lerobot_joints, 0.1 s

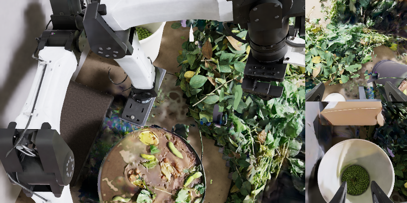R joints 110 132 115 -18 24 15, -148 392 369, 14 84 -52, 99 -15 2, 39. L joints 14 77 96 -83 6 12, 277 277 494, 45 0 -89, -1 -100 0, 95. Camera 119 20 962, -10 25 -96, 94 35 -1
{"right_j1.pos": 109.9, "right_j2.pos": 132.1, "right_j3.pos": 115.1, "right_j4.pos": -17.9, "right_j5.pos": 24.4, "right_j6.pos": 14.7, "right_grip.pos": 42, "left_j1.pos": 13.6, "left_j2.pos": 77.5, "left_j3.pos": 96.3, "left_j4.pos": -83.1, "left_j5.pos": 6.2, "left_j6.pos": 12.2, "left_grip.pos": 100}

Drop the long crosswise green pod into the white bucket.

{"right_j1.pos": 110.0, "right_j2.pos": 131.7, "right_j3.pos": 114.9, "right_j4.pos": -18.0, "right_j5.pos": 24.4, "right_j6.pos": 14.9, "right_grip.pos": 43, "left_j1.pos": 13.6, "left_j2.pos": 77.5, "left_j3.pos": 96.3, "left_j4.pos": -83.1, "left_j5.pos": 6.2, "left_j6.pos": 12.2, "left_grip.pos": 100}
